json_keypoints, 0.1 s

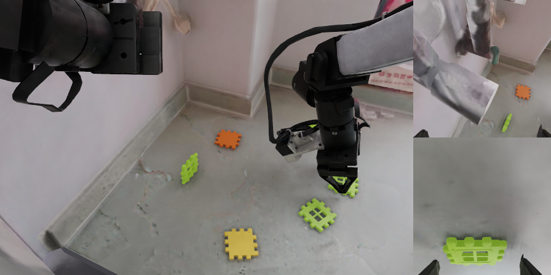R 312 -202 25, -10 -32 -94, 94 -33 2, 69. L 274 170 315, 84 -1 -55, -2 -100 -1, 92. Camera -67 40 494, 71 4 -70, 4 -100 -2
{"right": {"points": [324.0, -162.9, 137.9, 270.1, -187.0, 24.3, 354.2, -216.5, 25.7]}, "left": {"points": [174.0, 171.7, 380.2, 273.1, 114.3, 313.8, 275.7, 226.1, 315.3]}}

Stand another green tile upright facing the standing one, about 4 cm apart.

{"right": {"points": [319.4, -164.1, 129.3, 262.8, -188.4, 16.8, 347.8, -218.3, 16.7]}, "left": {"points": [174.0, 171.6, 380.3, 273.2, 114.3, 314.0, 275.8, 226.0, 315.5]}}
